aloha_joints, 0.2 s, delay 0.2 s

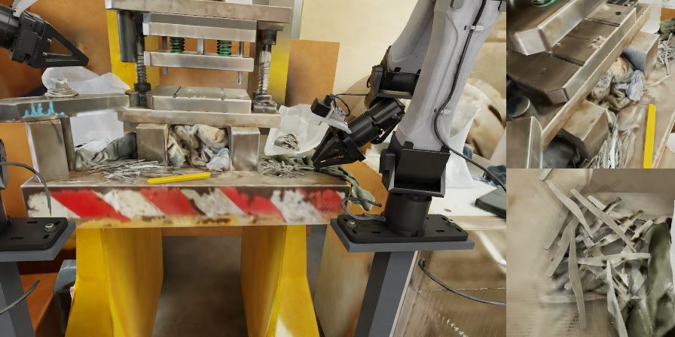R joints -14 79 31 -36 -45 -98, 225 -237 39, 24 68 -69, 97 -14 20, 18. L joints 21 38 44 -63 64 65, 175 221 232, 55 -75 -38, -83 -53 -16, 28. Camera -417 6 274, 92 -14 -37, -13 -99 6
[0.366, 0.659, 0.767, -1.104, 1.117, 1.137, 0.31, -0.249, 1.381, 0.549, -0.623, -0.784, -1.710, 0.19]

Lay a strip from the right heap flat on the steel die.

[0.366, 0.659, 0.767, -1.104, 1.117, 1.137, 0.32, -0.149, 1.516, 0.625, -0.666, -0.795, -1.697, 0.19]
